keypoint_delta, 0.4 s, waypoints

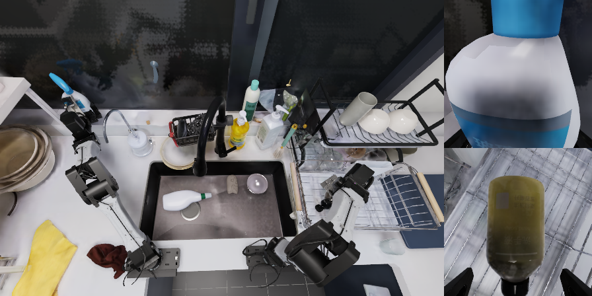R 507 750 215, 47 87 14, 43 -9 -90, 94. L -617 703 603, -43 9 90, 90 0 43, 93. Camera 1079, 4 87 50, 100 -4 0

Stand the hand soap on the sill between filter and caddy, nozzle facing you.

R518543509499506493500496486 L522482449505489503496487501
